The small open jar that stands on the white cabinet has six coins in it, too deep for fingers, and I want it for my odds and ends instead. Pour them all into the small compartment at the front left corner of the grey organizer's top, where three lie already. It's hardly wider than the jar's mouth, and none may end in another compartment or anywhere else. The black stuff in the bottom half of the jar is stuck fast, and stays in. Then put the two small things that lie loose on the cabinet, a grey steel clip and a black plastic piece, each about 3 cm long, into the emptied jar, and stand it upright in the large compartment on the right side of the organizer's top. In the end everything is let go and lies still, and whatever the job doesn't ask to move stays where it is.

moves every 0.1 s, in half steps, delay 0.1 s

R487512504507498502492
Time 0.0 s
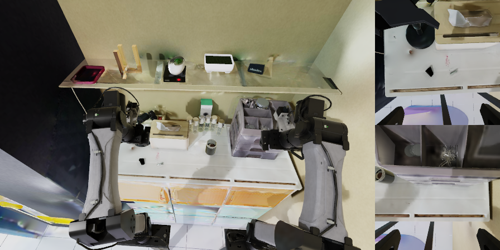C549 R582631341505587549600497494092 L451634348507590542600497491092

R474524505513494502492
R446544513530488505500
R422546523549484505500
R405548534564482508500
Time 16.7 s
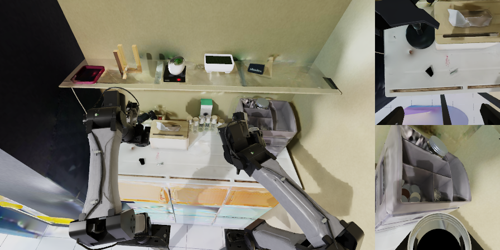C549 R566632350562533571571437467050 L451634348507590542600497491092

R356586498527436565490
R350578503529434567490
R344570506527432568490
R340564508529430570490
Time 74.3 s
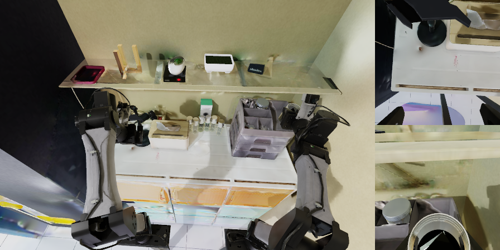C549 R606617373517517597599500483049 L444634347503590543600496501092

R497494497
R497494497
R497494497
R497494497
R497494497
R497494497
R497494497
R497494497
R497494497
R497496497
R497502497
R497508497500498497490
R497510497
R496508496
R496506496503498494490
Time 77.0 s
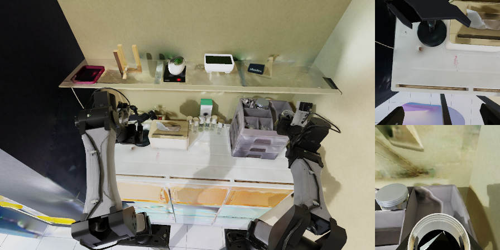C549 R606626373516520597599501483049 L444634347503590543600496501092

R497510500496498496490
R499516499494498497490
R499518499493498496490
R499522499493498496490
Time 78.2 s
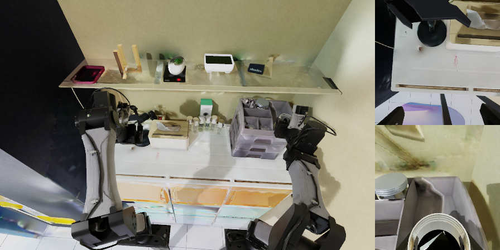C549 R605631373516521596599500484049 L444634347503590543600496501092

R501532501
R501532501493498498490
R500532500492498500490
R500534500490500501490
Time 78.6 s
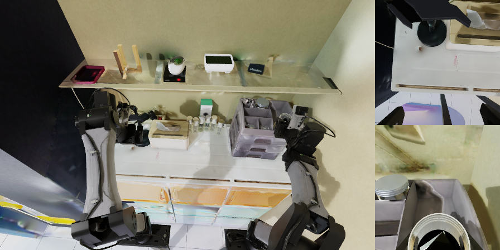C549 R605631373516519597599499484049 L444634347503590543600496501092

R500534500490500501490
R500534500490498501490
R500534500490498501490
R500534500490498501490
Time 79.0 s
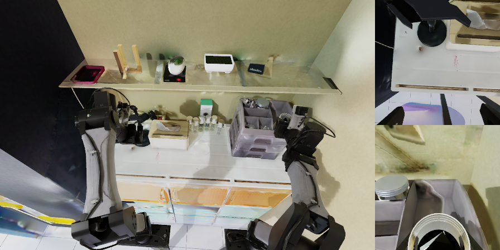C549 R605631373516518597599499484049 L444634347503590543600496501092

R500534500490500501490
R500534500490500501490
R500534500490498501490
R500534500489498503490
R500534500489498503490
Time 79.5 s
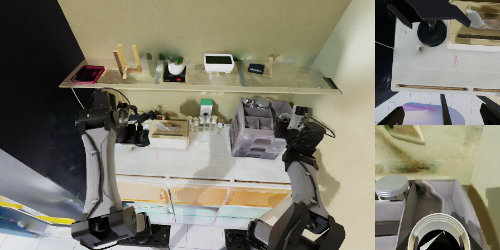C549 R605631373516518597599498484049 L444634347503590543600496501092

R500534500490500501490
R500534500489500503490
R500534500489498503490
R500534500489498503490
R500534500489498503490
R500534500489500503490
R500534500489500503490
R500534500489500503490
R500534500489498503490
R500534500489498503490
R500532500489498503490
R500534500489500503490
R500534500489500503490
R500534500489498503516
R500534500489498503516
R500534500489498503512
R500534500489500503500
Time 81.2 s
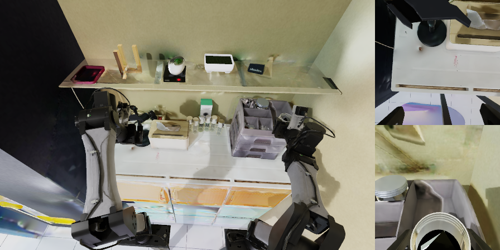C549 R605631373516518597599498484064 L444634347503590543600496501092

R500534500489500503500
R500532500489500503500
R497528489489498503500
R498522477490498501500
R494512456489498503500
R488502436489498503500
R486492416490498501500
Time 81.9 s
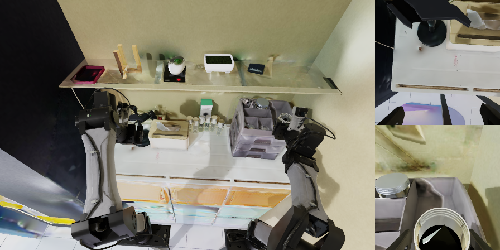C549 R605631370517519597599498483064 L444634347503590543600496501092

R483490405490496501500
R479502398487494504528
R476512395487494507528
R474526416486492508514
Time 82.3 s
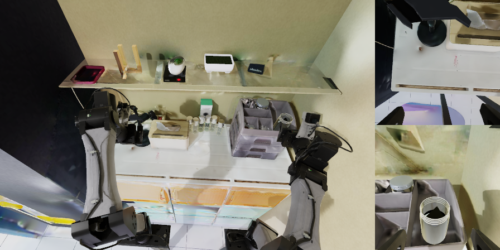C549 R604623355520516597598496481085 L444634347503590543600496501092

R475534440484490510500
R479538470484490510500
R485540487486490511500
R489534494489492508500
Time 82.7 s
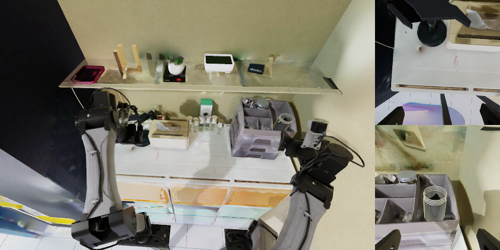C549 R602622346519517597598496481092 L444634347503590543600496501092

R492528494490494507500
R494526494491496506500
R494526494491496506500
R494524494491496506500
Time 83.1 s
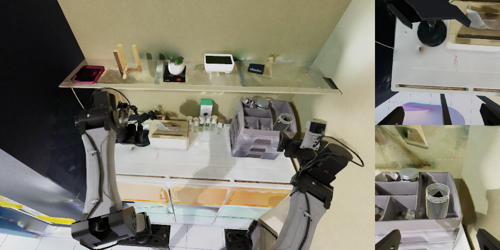C549 R601623346517519597598497483092 L444634347503590543600496501092

R494524494491496506500
R496524493491496506500
R494522494491496506500
R494522494493496504500
R496522496493496504500
R497520494493496504500
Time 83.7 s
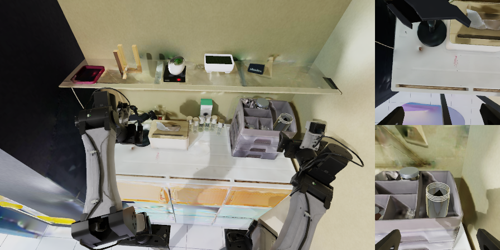C549 R601623346517519597599497483092 L444634347503590543600496501092

R496520496493496504500
R497520494493496504500
R496520496493496504500
R496520496493496504500
R496520496494498506500
R496520496494498506500
R497520494493498504500
R496518496494498506500
R496518496494498506500
R496518496494498506500
R497518494493498504500
R497518494493498504500
R496516496494498506500
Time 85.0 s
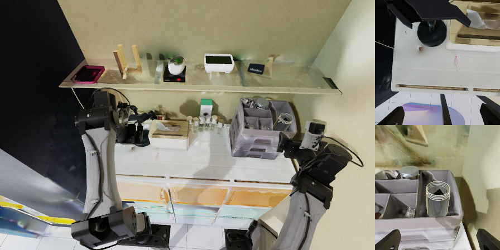C549 R601624346517520597599497483092 L444634347503590543600496501092

R496514496496498504500
R496514496496498504500
R497514494496498504500
R496512496496498504500
R496512496496498504500
R496512496496498504500
R497512494496498504500
R497512494496498504500
R496510496
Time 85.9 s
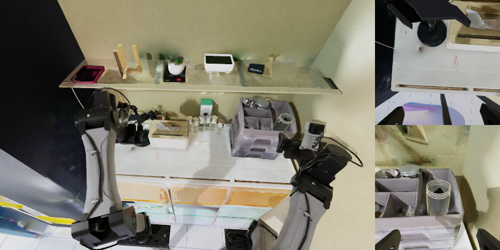C549 R601625346517521596599498483092 L444634347503590543600496501092

R497510497
R497508497
R497508497
R497508497
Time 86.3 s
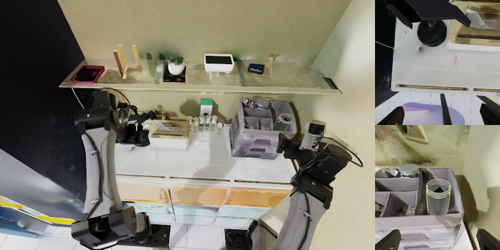C549 R601625346517521596599498483092 L444634347503590543600496501092

R497508497
R497508497
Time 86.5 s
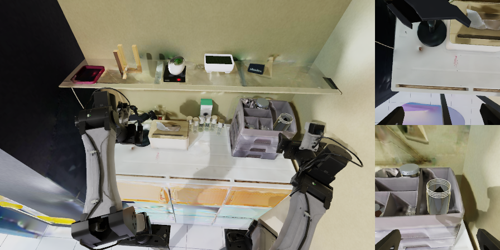C549 R601625346517521596599498483092 L444634347503590543600496501092

done
